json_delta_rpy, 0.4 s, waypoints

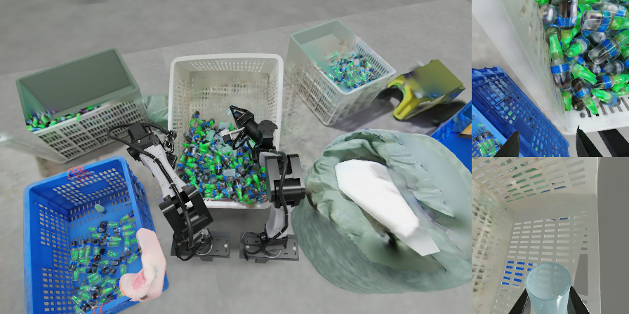R 472 34 552, 71 69 11, -26 12 96, 29. L 257 276 479, 30 -3 -95, -27 -96 -6, 47. Camera -173 14 1304, 50 0 -87, 4 -100 2

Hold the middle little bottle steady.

{"right": {"position": {"x": 5.0, "y": 0.9, "z": 14.5}, "rotation": {"roll": 1.7, "pitch": -1.0, "yaw": 0.4}, "grip": 0.00}, "left": {"position": {"x": 12.3, "y": -66.3, "z": 0.2}, "rotation": {"roll": 4.3, "pitch": -0.8, "yaw": -22.7}, "grip": 0.50}}
